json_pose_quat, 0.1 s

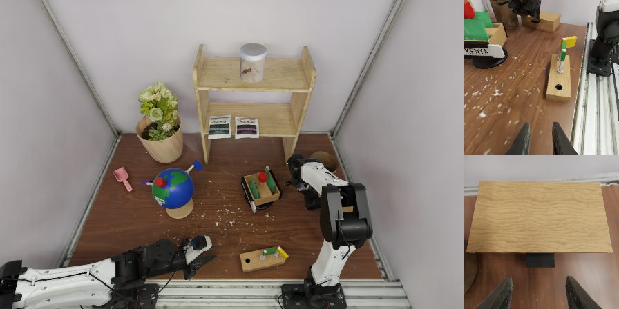R 303 -391 71, -6 -64 -76, -100 10 0, 55. L 101 26 120, 31 -85 -43, -94 -34 -1, 25. Camera -125 -42 883, 64 0 -77, 0 -100 0
{"right": {"position": [0.303, -0.391, 0.071], "rotation": [0.254, 0.630, -0.696, 0.231], "gripper": 0.055}, "left": {"position": [0.101, 0.026, 0.120], "rotation": [0.303, 0.692, -0.488, 0.437], "gripper": 0.025}}

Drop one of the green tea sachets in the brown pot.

{"right": {"position": [0.304, -0.389, 0.069], "rotation": [0.251, 0.632, -0.697, 0.227], "gripper": 0.056}, "left": {"position": [0.102, 0.026, 0.121], "gripper": 0.026}}
